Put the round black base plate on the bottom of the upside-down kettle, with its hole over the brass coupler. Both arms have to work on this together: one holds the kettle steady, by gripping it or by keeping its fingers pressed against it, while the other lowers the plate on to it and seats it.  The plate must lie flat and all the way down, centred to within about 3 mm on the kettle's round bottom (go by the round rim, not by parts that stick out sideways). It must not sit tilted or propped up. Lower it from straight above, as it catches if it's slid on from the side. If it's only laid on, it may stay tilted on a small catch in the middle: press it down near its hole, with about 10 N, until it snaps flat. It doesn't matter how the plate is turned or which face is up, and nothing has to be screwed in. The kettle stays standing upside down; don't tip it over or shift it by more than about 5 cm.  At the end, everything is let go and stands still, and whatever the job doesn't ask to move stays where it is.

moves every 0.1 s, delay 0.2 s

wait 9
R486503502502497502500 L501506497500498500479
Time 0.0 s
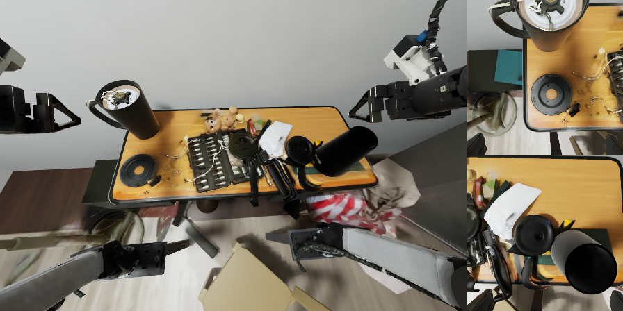C564 R581568311496590544599499510093 L411565298499589546600499505093

R472507504505495504500 L502512495500496500479
R459509506508492505500 L502517492500494500488
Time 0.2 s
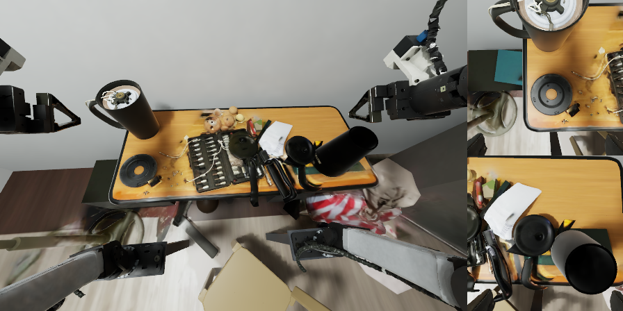C564 R581568311496590544599499511093 L411566298499589546600499505089

R455506508511493507500 L501514493502493501500
R455503511512494508500 L501512494504492501500
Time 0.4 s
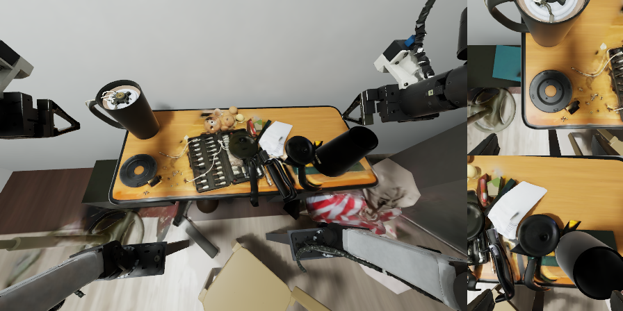C564 R576571311493590544599500515093 L411570296499590543600498507073

R467500511511497507500 L500507498504493501500
R466500513510497507500 L500508499504493501500
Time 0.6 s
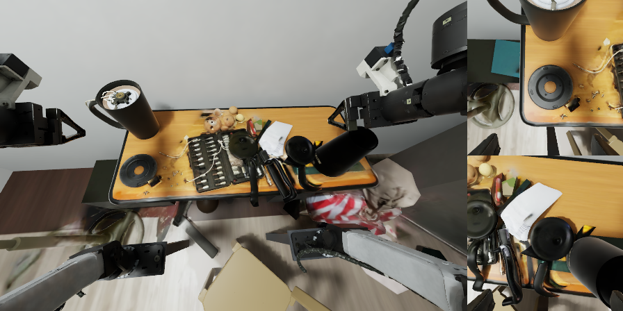C564 R569573311489588546598502521093 L412573294498591542600498509072

R463501513511496508500 L499509499504493501500
R456503512512494508500 L500514497503492501500
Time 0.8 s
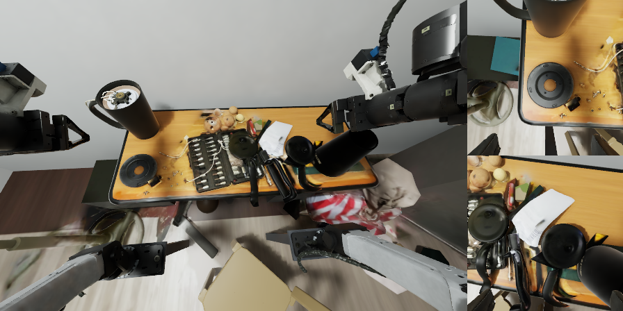C564 R563574312485586549597503524093 L412575293497590543599498512072

R467500511510496507500 L499508498503493501500
R467498513511497507500 L499508499504493501500
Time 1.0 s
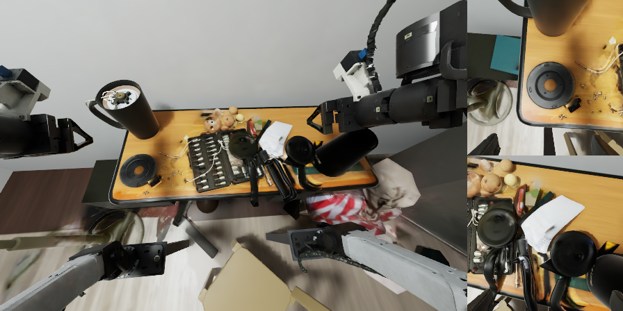C564 R557576312480584551596506528093 L413578292495591542599498515072

R464498514512497508500 L499510499504492501500
R456502512512494509500 L500515497503492501500
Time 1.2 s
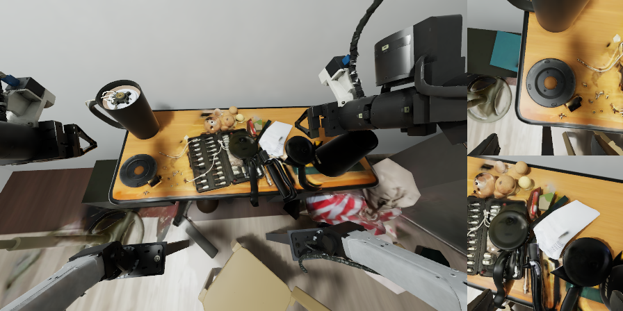C564 R551578313475582552594507532093 L413580291494591542598498518072

R466498512511496508500 L499509499503493501500
R468496514512497508500 L498509500504493501500
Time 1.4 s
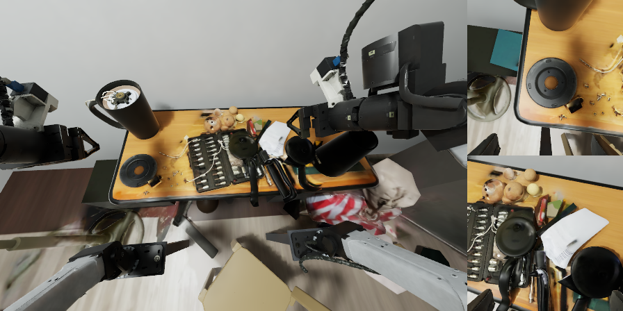C564 R543581314470579554592509538093 L413584290493591541598498521072

R464496515513497508500 L498510500504492501500
R456500514513495509500 L499515498503492501500
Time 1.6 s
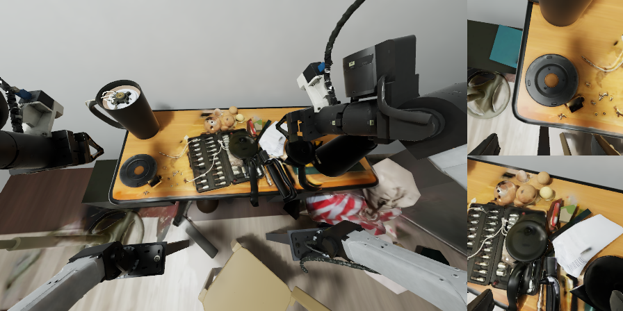C564 R540582314467577555591511540093 L413586290492591541597498524072

R465497513511496508500 L499509500503493502500
R465497515512497508500 L498510501503493502500
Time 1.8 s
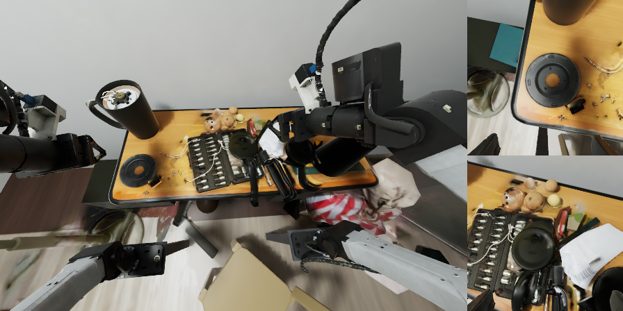C564 R532584315461572557588511545093 L414590288490591540596498527072

R463498516512496508500 L497511501503492502500
R455503515512494509500 L497515499503492501500
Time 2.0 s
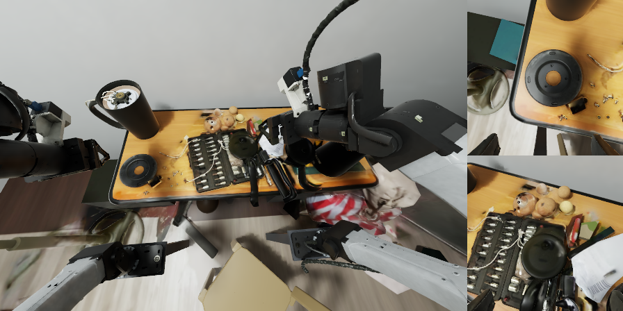C564 R528584316458570558587512548093 L414591288489591540596499529072

R464501514510496508500 L497510500503493501500
R463499514511496509500 L497510501504493501500
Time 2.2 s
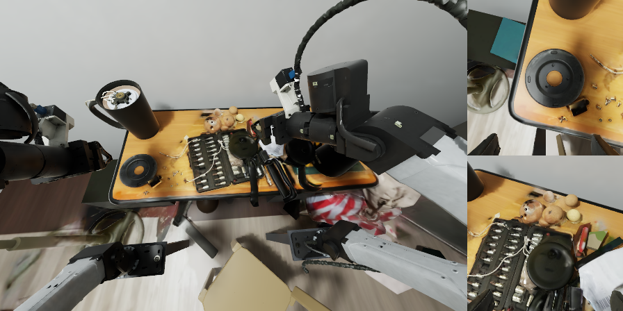C564 R523586317455566559585512551093 L414594288488591539595499531072

R461496515512496509500 L497511502504492501500
R454499514513494510500 L498515501503492501500
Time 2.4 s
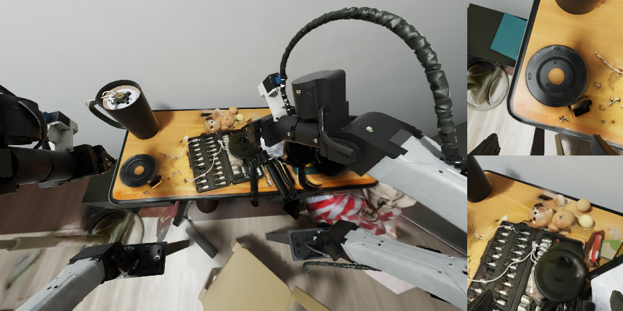C564 R517588318451564559583513555093 L414597287487592538594499534072

R463499513510496509500 L498511502503493502500
R463498512511496509500 L497510503503493502500
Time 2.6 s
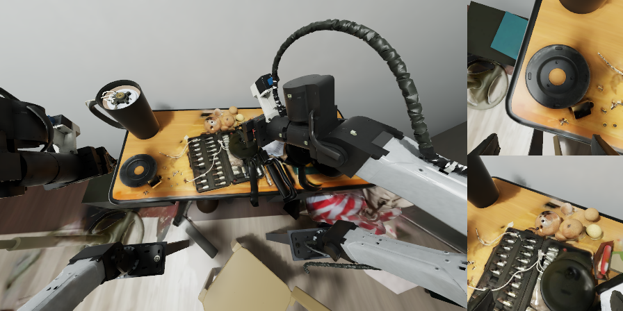C564 R511589319447560560580513558093 L414600286486592538593499537072

R461495513512495510500 L496511503504492502500
R454498513513493511500 L496515501503491501500
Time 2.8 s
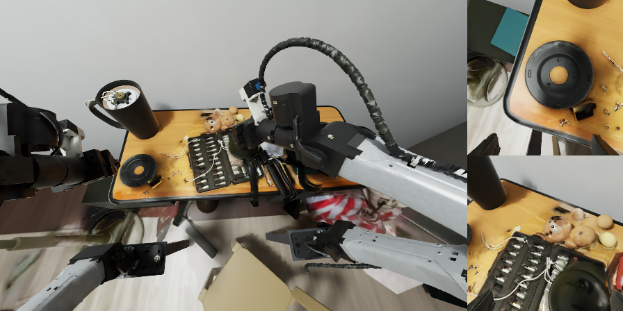C564 R505592320443556560578513562093 L414603286485592537592499540072

R463499510510495509500 L497511501503493501500
R462498510511494509500 L496511503504493502500
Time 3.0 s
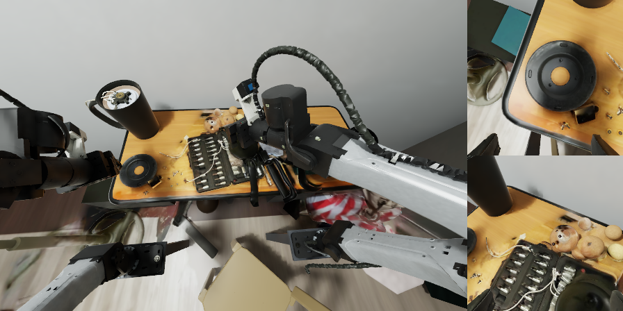C564 R500593321440552560576513564093 L414605286484592536591499542072

R459494509512493510500 L496512504504492502500
R453497510513491511500 L496516503503492502500
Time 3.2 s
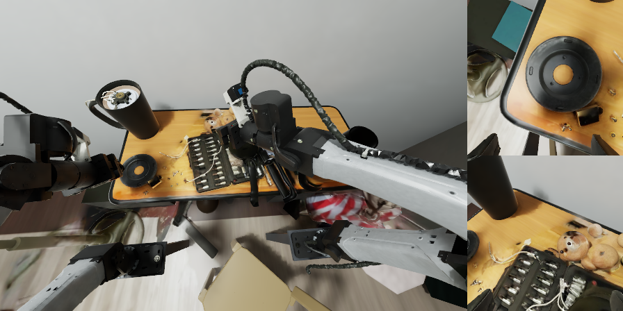C564 R495596322437549560574513566093 L414608285483592535589499545072

R461496508511493509500 L496511503503493502500
R460492508512492510500 L495511505503493502500
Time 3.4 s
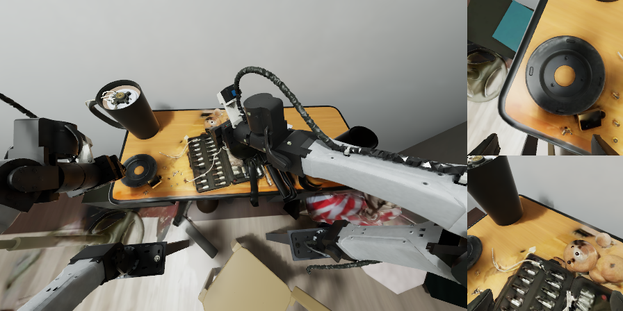C564 R489597324434545560571513569093 L414611285482592535588500547072

R456486509514491511500 L495513505503492501500
R449487510515490512500 L495518504502491501500
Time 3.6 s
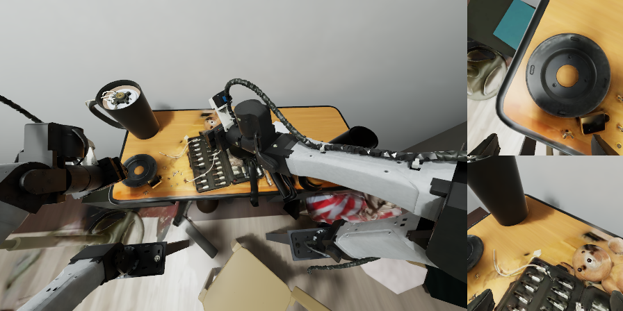C564 R484602324431543558569513571093 L414613285481592535587500550072

R457487507513491510500 L496514504502493501500
R458487506513491511500 L496514505502493502500
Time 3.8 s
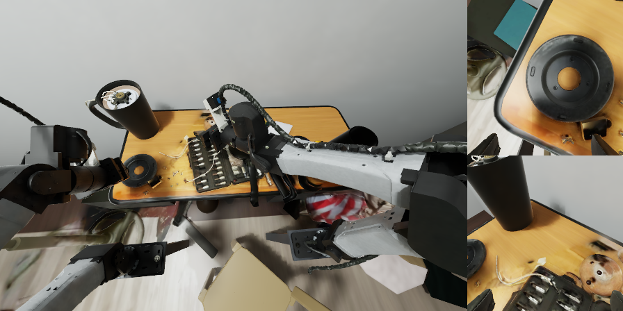C564 R479603326428539557566512574093 L413616285480592534585499552072

R456486507513491512500 L495514506502493502500
R449488509514490512500 L495518505501492502500
